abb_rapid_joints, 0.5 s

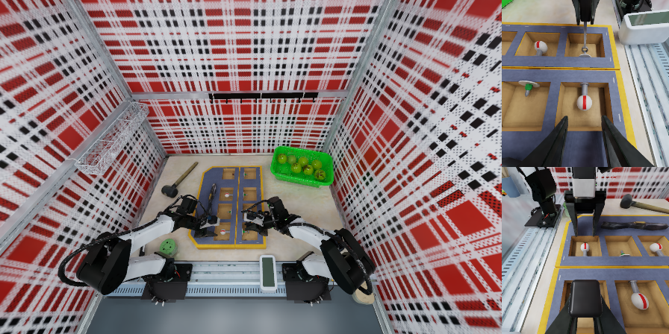R joints 32 74 26 2 -48 -38, 174 -49 104, 0 88 -47, 100 0 0, 16. L joints -22 72 28 -24 44 60, 174 111 66, 0 -74 -67, -100 0 0, 46. Camera -123 -76 892, 65 1 -76, 0 -100 -1
T_ROB_R: MoveAbsJ [31.7,73.6,25.6,1.8,-48.2,-37.5], vmax, fine, tool0;
T_ROB_R: g_MoveTo 15.5;
T_ROB_L: MoveAbsJ [-21.5,71.9,28.5,-23.9,43.7,59.8], vmax, fine, tool0;
T_ROB_L: g_MoveTo 45.5;

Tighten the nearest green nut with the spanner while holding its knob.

T_ROB_R: MoveAbsJ [33.0,73.8,25.5,4.8,-46.3,-35.1], vmax, fine, tool0;
T_ROB_R: g_MoveTo 0.0;
T_ROB_L: MoveAbsJ [-35.2,81.3,30.8,-13.6,29.1,47.5], vmax, fine, tool0;
T_ROB_L: g_MoveTo 45.9;
